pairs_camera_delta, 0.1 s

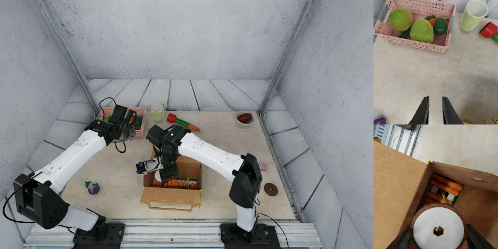R -99 205 722, -30 71 64, -35 -70 62, 66. L -279 43 811, -14 6 99, 97 -17 15, 18. Camera 875, 1 -66 -75

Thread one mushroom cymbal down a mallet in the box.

R: position x=-12 y=-5 z=+7 rotation rx=+1.2 ry=-0.1 rz=+1.1 grip=-2 | L: position x=+0 y=+0 z=+0 grip=-1
